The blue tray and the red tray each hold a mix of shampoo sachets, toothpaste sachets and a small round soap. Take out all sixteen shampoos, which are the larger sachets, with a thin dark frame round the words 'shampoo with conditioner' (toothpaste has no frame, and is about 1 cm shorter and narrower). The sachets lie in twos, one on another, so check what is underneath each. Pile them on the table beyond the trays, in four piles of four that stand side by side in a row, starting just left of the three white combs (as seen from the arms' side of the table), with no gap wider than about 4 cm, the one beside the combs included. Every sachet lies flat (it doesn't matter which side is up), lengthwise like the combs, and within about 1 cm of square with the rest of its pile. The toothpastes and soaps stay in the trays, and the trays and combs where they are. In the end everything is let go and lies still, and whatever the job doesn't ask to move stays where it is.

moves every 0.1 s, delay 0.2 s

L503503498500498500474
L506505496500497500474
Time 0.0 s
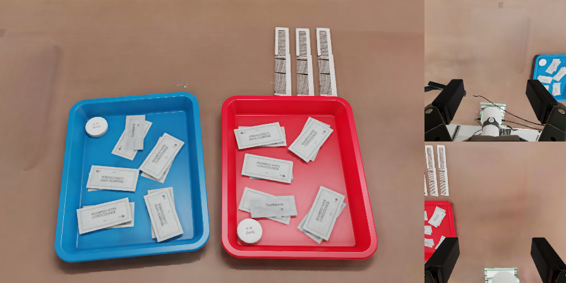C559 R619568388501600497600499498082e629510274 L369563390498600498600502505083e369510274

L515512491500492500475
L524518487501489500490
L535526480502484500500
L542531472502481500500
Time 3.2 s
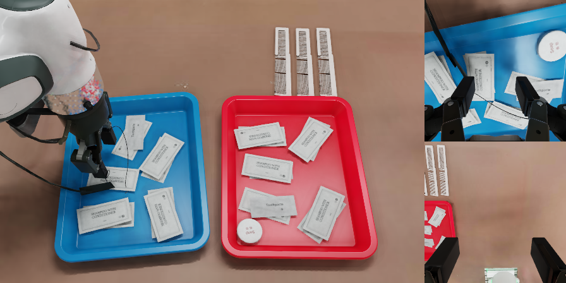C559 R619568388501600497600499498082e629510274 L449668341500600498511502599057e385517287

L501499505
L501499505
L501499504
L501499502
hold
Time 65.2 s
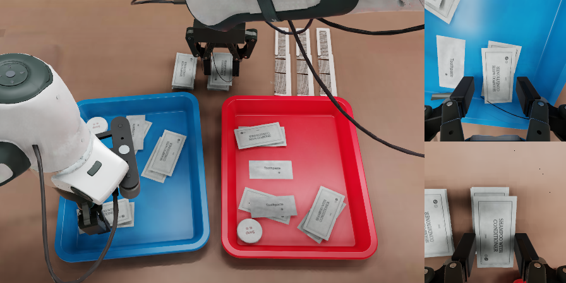C559 R504669395501600498600499493046e581565312 L450672316501600500523500403059e383514281

R494509506 L502510497
R494508506 L502508497
R494507506 L502507497
R494507506 L503506498
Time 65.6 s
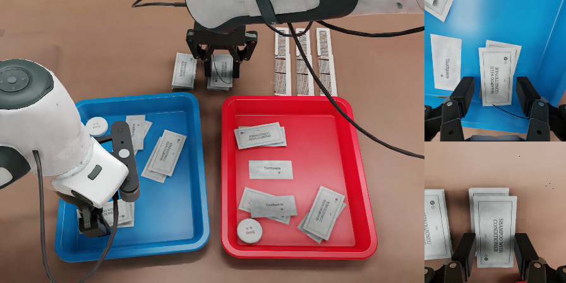C559 R504671395501600498600499493046e581565312 L449673315501600500523499403059e383515283

R494507506 L502506498
R495507505 L502506498
R496505503 L503505498
R497502502 L503503499
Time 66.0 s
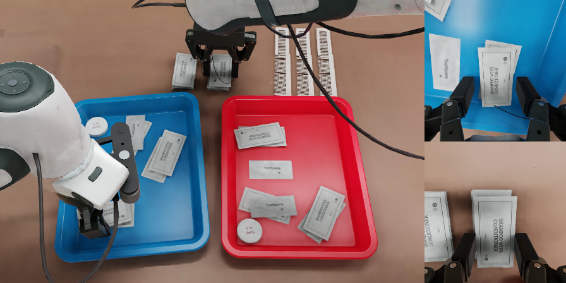C559 R503671395500600499600500493046e581566312 L449674315501600500523500403059e384515284

R498499502 L503501501
R498498502 L502500502
R499498502 L500499502
hold
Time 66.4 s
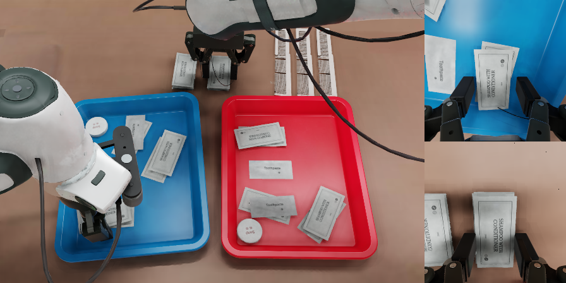C559 R503673396499600499600501493046e581567313 L450675314501600500524499403059e384516285

hold
hold
hold
hold
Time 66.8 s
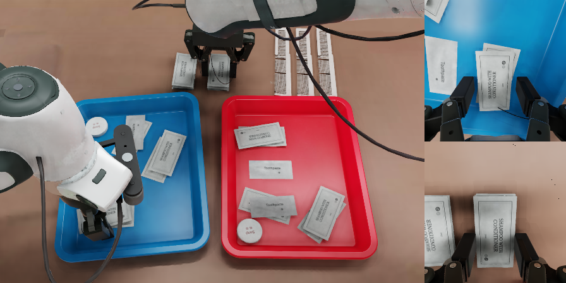C559 R502672396499600500600501493046e581567313 L450675315501600500525499403059e384516286

hold
hold
hold
R501499499500500499514 L499499500500500501479
R501499499499500499512 L499499500500500501479
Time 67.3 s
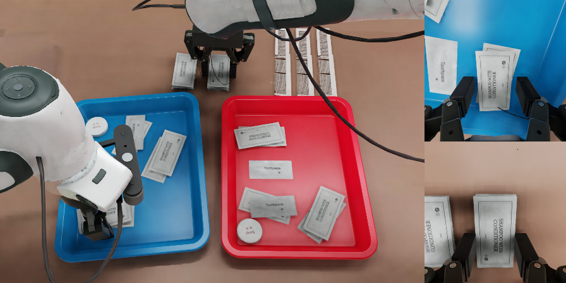C559 R502673396499600500600501493046e581567313 L450675315501600500525499403059e384516286

R501499499500500499512 L499499500500500501480
R500500499500500499505 L499500500500500501491
L499500499500500501491
L499500499500500500492
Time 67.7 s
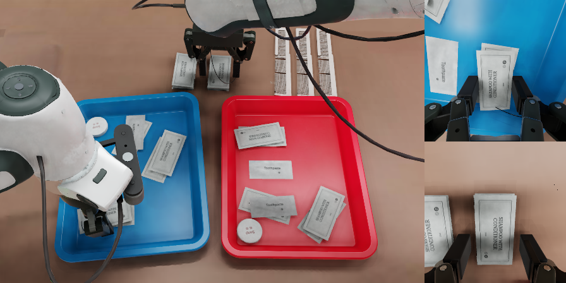C559 R502672396499600499600500493058e580567313 L450675315501600500525500403046e384516286

hold
hold
hold
hold
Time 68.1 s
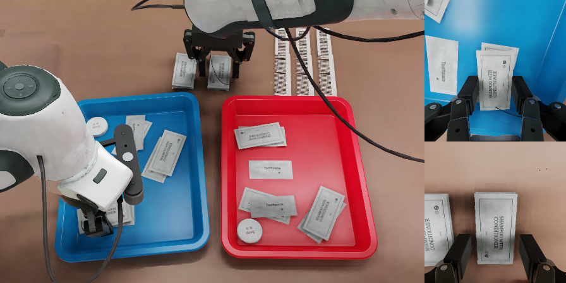C559 R502673396500600499600500493058e580567313 L450675315501600500524500403045e384516286

hold
R501495501 L499495499
R501491501 L499490499
R502483497500504500500 L500481502500499500490
R505476494500508500500 L499472506500498500490
R512473481500520500500 L501469520502495501490
R520471469499532500500 L503468532503492501490
R529478453499544500500 L510476547503486501490
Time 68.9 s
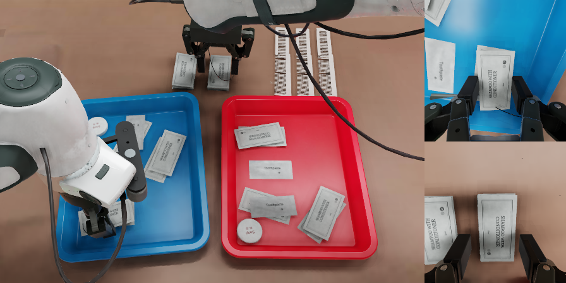C559 R502670397499600500600501491058e580567313 L452673313501600497527497404045e383515283

R536484442499553500500 L518483556501481500490
R543490434499558500500 L525491567500475499490
R547493429499561500500 L531500574498472498490
R547494431500559501500 L538507579497468498490
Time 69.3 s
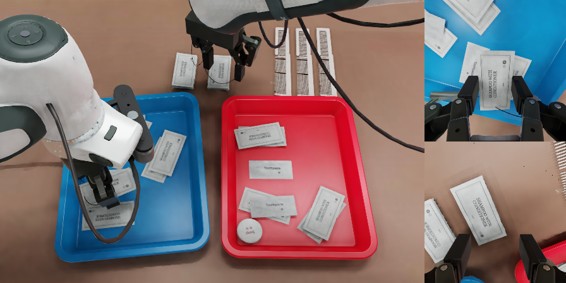C559 R505664389500600500586500449058e582553307 L453663326499600502542502409045e383514280

R545495434500556501500 L542513582496466498490
R539498444500546502500 L543516586496465498490
R533502453500537502500 L543517589496465498490
R524505467500524503500 L541516590497465499490
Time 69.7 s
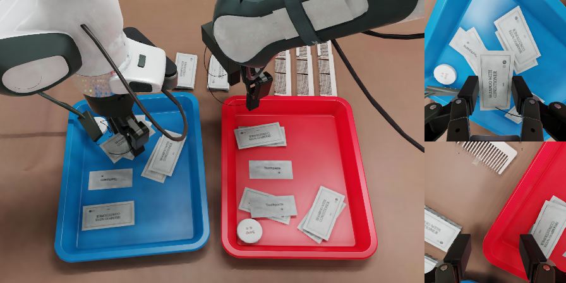C559 R515664374502600500544499410058e585538297 L462660349500600503569502428045e385520292

R517506478500514503500 L540515590498466500490
R511504485500508502500 L538515585499468500490
R508501489500506502500 L536514580499470500490
R506499489500504502500 L532517569498474499490
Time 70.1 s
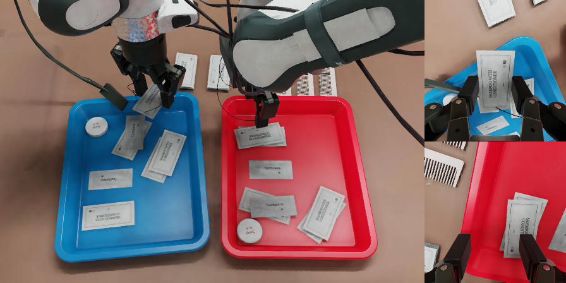C559 R520666366502600500523500403058e587533292 L472661374500600502590501457045e391533306

R505498489500504502500 L528519562498477499490
R505498489500504502500 L522521547498482499490
R505498489500504502500 L517522536498486499490
R506499489500503502500 L512519522498492499490
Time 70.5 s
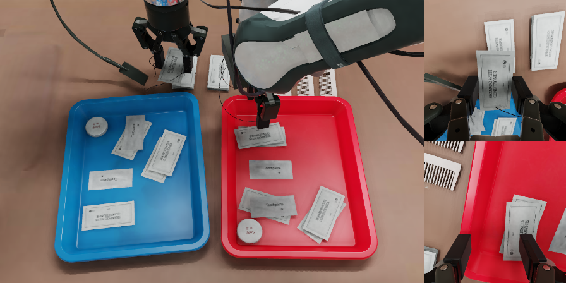C559 R521666366502600500521500402058e587532292 L480662393499600502598501482045e399548314

R507500490 L508515513498495499490
R507501492 L504511508498497499490
R505501495 L501508505
R502502498 L500508504
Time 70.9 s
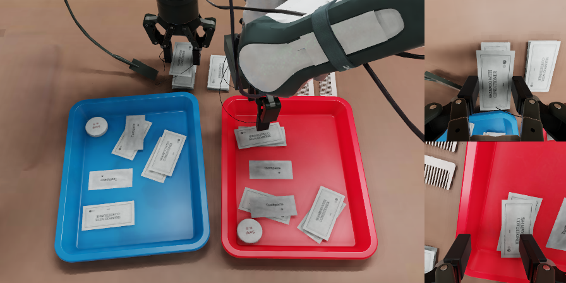C559 R521666365500600500519501402058e588531291 L484665399500600502599501490045e404556317

L500508504
R498502501 L500509503
R498501502 L501507503
R498501502 L501505501
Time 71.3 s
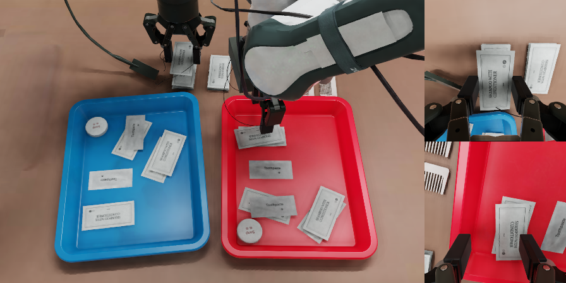C559 R522666363500600500518500402058e589530290 L484665399500600501600500492045e404558318

R498501502
R498501502
R498501502 L499497500
R498501502 L499497500
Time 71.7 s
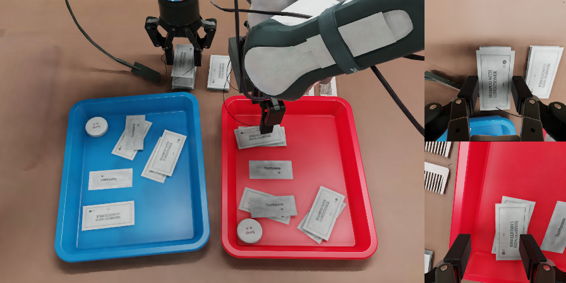C559 R522666363500600500518500402058e589530290 L484668400500600500600500493045e405560318

R498501502 L499498499
R498501502 L499499499
R498501502 L498499499
R498501502 L498499499
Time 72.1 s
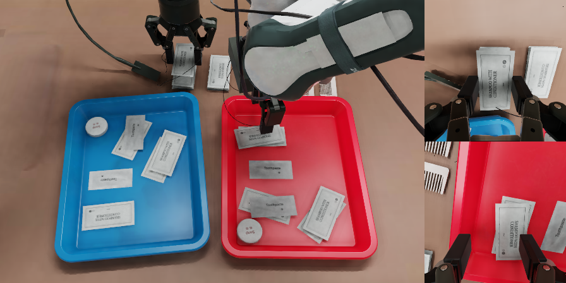C559 R522666363500600500518500402058e589530290 L484667400500600500600500492045e405560318

R499502502 L499499499
R499502501 L499499499
R500502501 L498499499
hold
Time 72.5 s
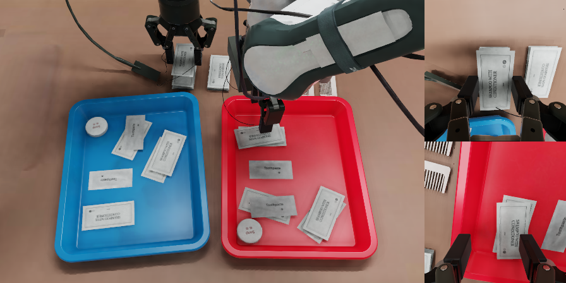C559 R522665364500600500518500402058e589530290 L484667400500600500600500491045e405560318

hold
hold
hold
hold
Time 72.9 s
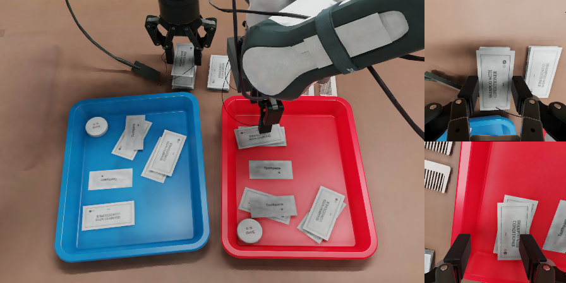C559 R522666364500600500518500402058e589530291 L484667400500600500600500492045e405560318

hold
hold
hold
hold
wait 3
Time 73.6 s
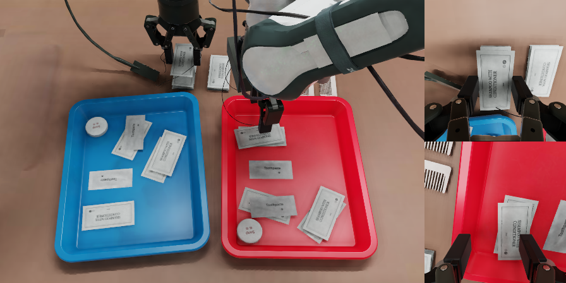C559 R522666364500600500518500402058e589530291 L484667400500600500600500491045e405559318

hold
R500502495 L501502501
R500504492 L501504500
R500508486 L501508500
R500512481 L501511500
R500516478 L502513501
R500518479 L503514502
R499517484 L504514503
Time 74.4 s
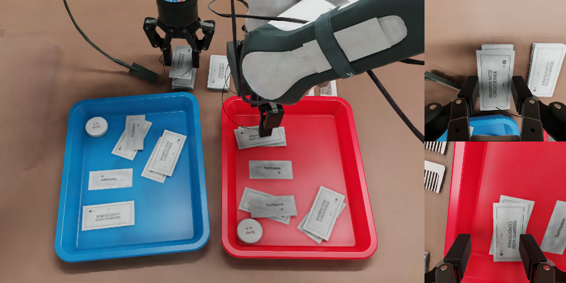C559 R522667362501600500519499402058e588530290 L483668399499600500600501491045e405559318

R499516487 L505513503
R499513491 L506512504
R499510493 L507511504
R498508494 L507510504
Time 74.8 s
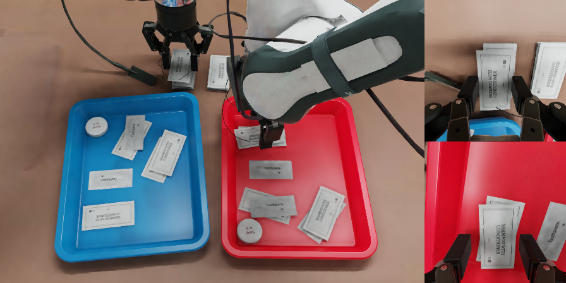C559 R522672358501600499519499402058e587531290 L482670398499600500600501491045e405559318

R498507495 L507509504
R497506495 L507509505
R497505495 L507508505
R497505495 L507508505
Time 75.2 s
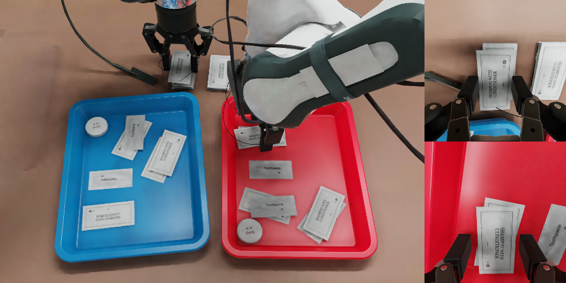C559 R522673358501600499519499402058e587532290 L482671398499600500600501491045e405559318

R497504495 L506507504
R497504495 L505505504
R498503495 L504502504
R500502496 L503499504
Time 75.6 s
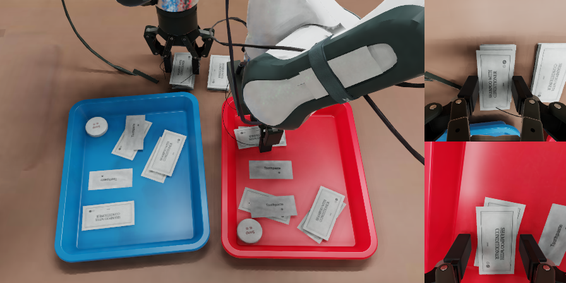C559 R522674357501600500519500402058e586532290 L483673399500600500600500491045e405560318

R501501498 L502498502
hold
hold
R501498501
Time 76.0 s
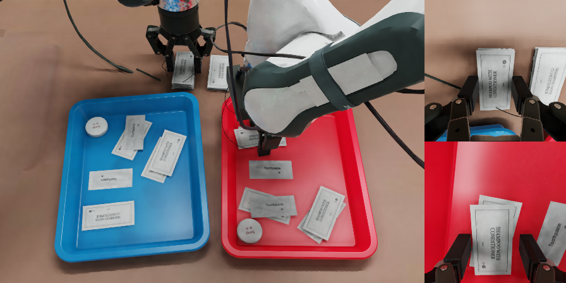C559 R522675356500600500518500402058e586532290 L484673400501600500600499492045e405562319

R501498501 L498500499
R501498501 L498500499
R501498501 L498500500
R500498500
R500498500
R500498500
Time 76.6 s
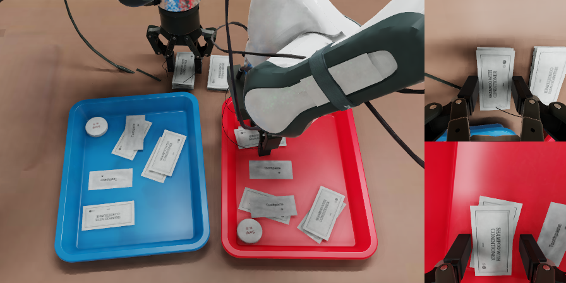C559 R522675356500600500518500402058e586532290 L484673399501600500600499491045e405562319

R500498500
R500498500
hold
hold
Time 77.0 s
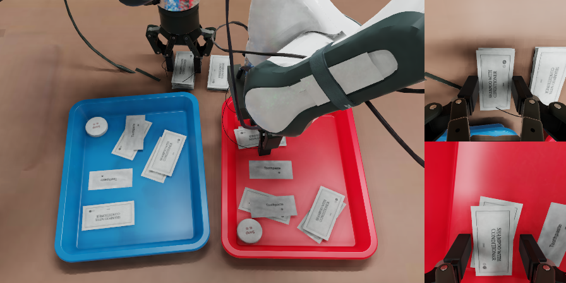C559 R522675356500600500518500402058e586532290 L484673400500600500600500491045e405562319

hold
hold
hold
hold
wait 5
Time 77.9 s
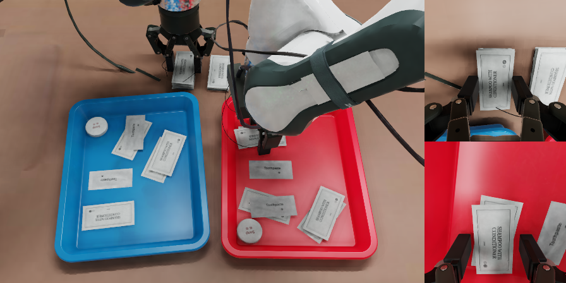C559 R522674356500600500518500402058e587532290 L484673400500600500600500492045e405562319

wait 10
R500500500500499500479 L500500499500500500514
R500500500500499500479 L500500499500500500511
R500500500500499500479 L500500499500500500511
R500500500500499500490
R500501500500499500491
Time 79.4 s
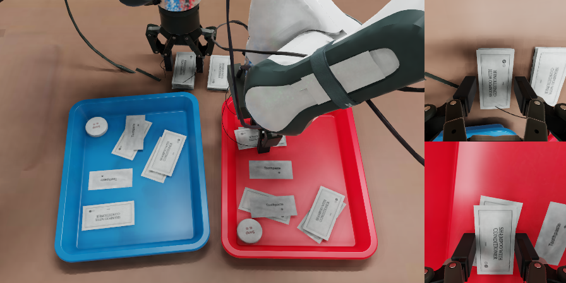C559 R522674356500600500518500402046e587531290 L484673400500600500600500491055e405562319

R500501500500499500491
hold
hold
hold
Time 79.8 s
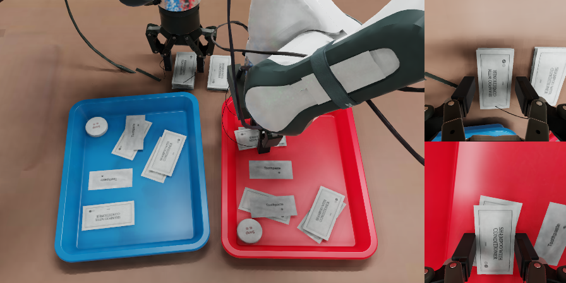C559 R522674356500600500519500402046e587531290 L484673400500600500600500492056e405562319

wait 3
R500496500 L499496500
R500491500 L499491500
R500481500 L497483496500502500500
R500472500 L495475493500504500500
R500467507500495500490 L485472481500510500500
R500465513501490500490 L475473468500516501500
R499473529501477499490 L462480451499525501500
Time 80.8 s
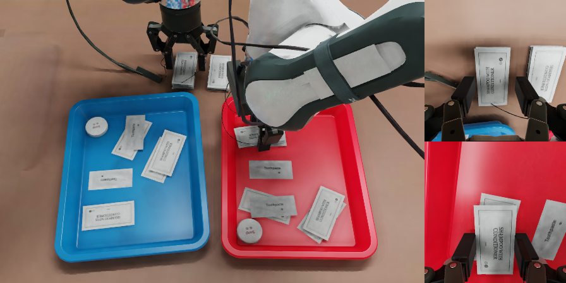C559 R521671356499600500520500402046e588530289 L485671399501600501600500490056e405560318

R496482542501467499490 L454486439500531500500
R487492557501456499490 L447491426500537500500
R479500568501449499490 L443494416500541500500
R467507575501444499490 L441494409501544500500
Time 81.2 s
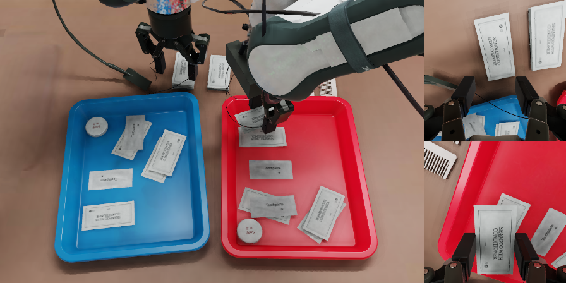C559 R522663360499600500538500408046e591527289 L481666390500600500596500473056e400549315

R457513578501443499490 L442493407501545500500
R450518575501446499490 L445492408502545501500
R447522570501450499490 L447492411502545501500
R452524557501462499490 L453493418503542501500
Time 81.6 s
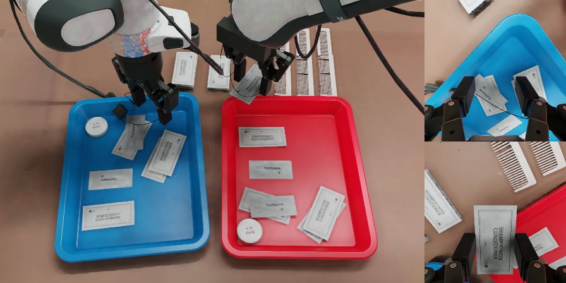C559 R517659380499600499586501449046e590538300 L468666362502600498572497431056e388531305

R459523546501471499490 L458493424503540500500
R471519532501483500490 L464497435503535500500
R481513521501492500490 L469501444502530500500
R489507514502497500490 L475503461502522500500
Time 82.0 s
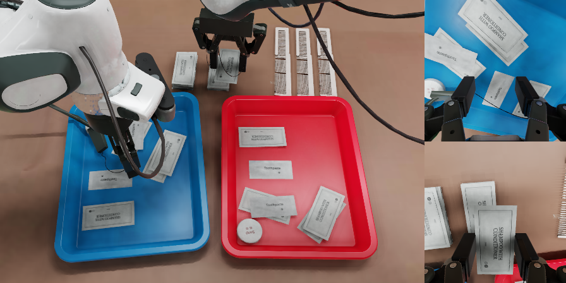C559 R506664394499600498599500487046e584557310 L459666337501600498536498407056e383520293

R493503509 L481504474502516499500
R495501506 L486501488501509499500
R496502504 L489499498501504499500
R496503504 L491496504
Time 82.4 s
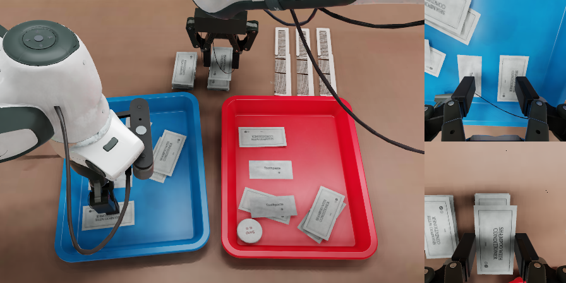C559 R503666397499600498600501492046e582564313 L454668322499600498513498401056e383516285

R496504503 L493495506
R497504503 L493495506
R498502502 L493495505
L493496504
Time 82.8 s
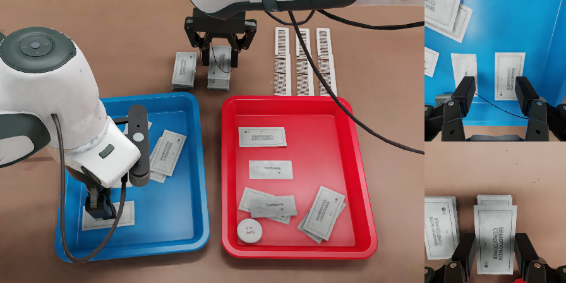C559 R503666398499600499600501493046e581565313 L453669321499600498511498401056e383515284

R499498499 L494496502
R500498498 L497497500
R500498498
R501499498
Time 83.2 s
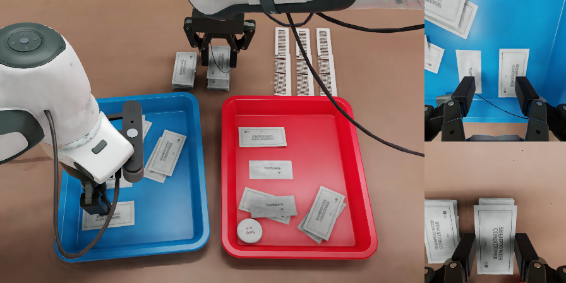C559 R502667399499600500600501493046e581567313 L451668323500600499510499401056e382514282

R501499499 L502501499
R502499499 L502502500
R502499499 L502502500
R502499499 L502502500
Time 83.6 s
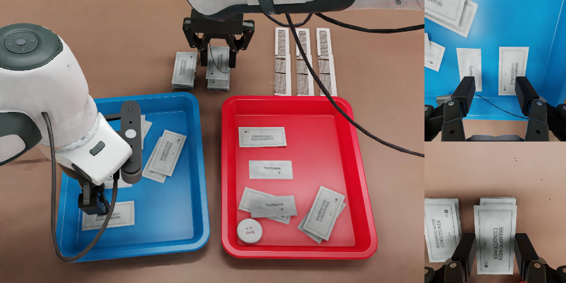C559 R502666398499600500600501493046e581567313 L451667323500600500510500401056e382514280

R502499499 L502502500
R502499499 L502502500
R502499499 L502502500
R502499499 L502502500
R502501499 L502504496
R502503499 L502506492
R502507499 L502510487
R502510500 L502514482
R502512500 L501517481
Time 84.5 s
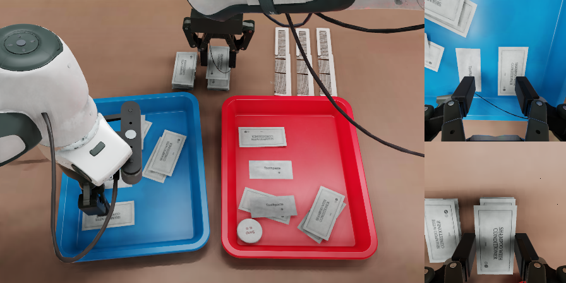C559 R502667398499600500600501492046e581567313 L451668322500600500510500400056e383514281

R501514501 L501518483
R500514503 L501517487
R498514504 L501516491
R497513505 L501513494
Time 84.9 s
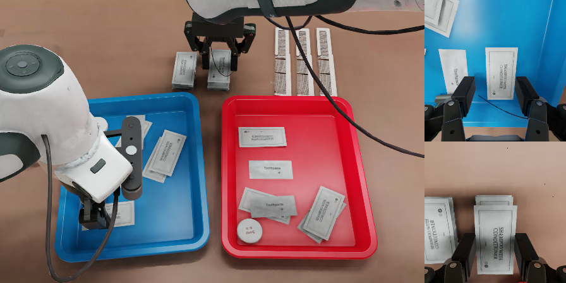C559 R503668397500600499600500492046e581567313 L451671317500600499510499400056e384515282

R497512505 L501511496
R496511506 L501509497
R496509506 L501507498
R496509507 L501505499
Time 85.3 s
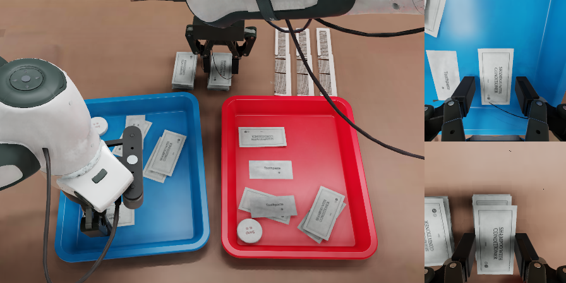C559 R503670397501600498600499492046e581568313 L451674315500600499510499400056e384516285

R495508507 L501505500
R495508507 L502504500
R496507506 L502504500
R497505504 L502504499
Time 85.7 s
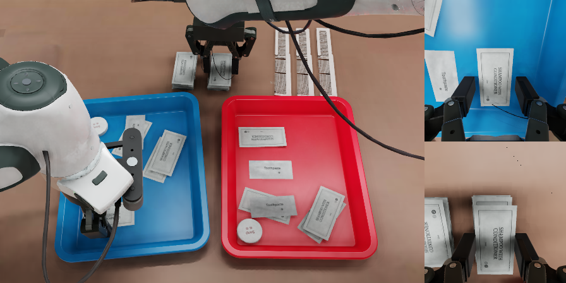C559 R503671397500600498600499492046e581568313 L451675315500600498510498400056e385517286

R498502503 L502503499
R498499502 L502503499
R498498502 L502502500
R498498501 L502501501
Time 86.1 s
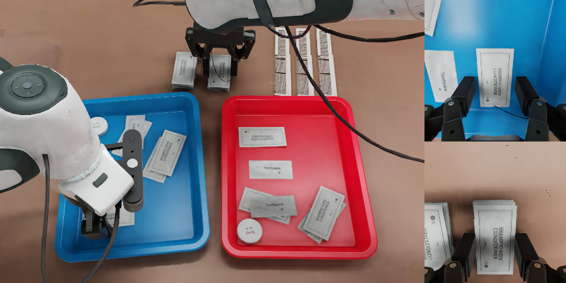C559 R503673398500600499600500492046e580569313 L451676315500600499510499401056e385517286

L501500502
L501499502
hold
hold
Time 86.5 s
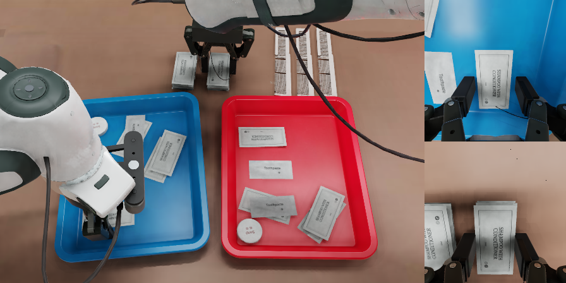C559 R502672399499600500600501492046e580569313 L452676315500600499510499401056e385517287

hold
hold
hold
hold
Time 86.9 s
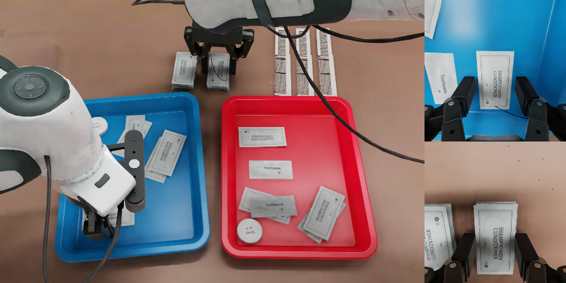C559 R502672399499600500600501492046e580570313 L452676315500600499510499401056e385517287

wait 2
R501499499499500499514 L499500500500500500481
R501499499499500499509 L499500500500500500481
R500500500500500500509 L499500500500500500481
R500500500 L500500500500500500491
R500500500 L500500500500500500492
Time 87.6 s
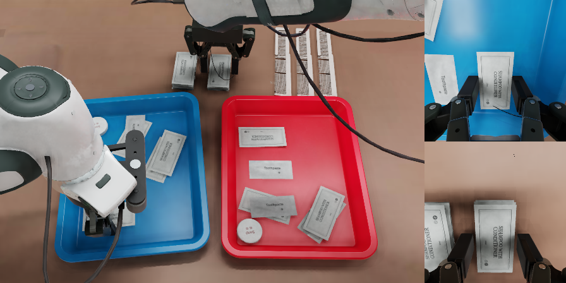C559 R503672398500600499600500492055e580570313 L452676315501600500510500400046e385517287

L500500500500500500492
hold
hold
hold
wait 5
